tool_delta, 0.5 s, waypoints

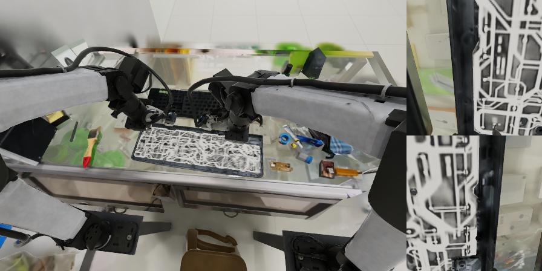R 79 499 261, 2 99 16, 16 -16 97, 23. L -213 499 311, 3 99 17, -14 17 -98, 21. Camera 550, -4 89 46, 100 5 0

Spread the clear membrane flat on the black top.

R497489523502498500499 L506509526495499499499
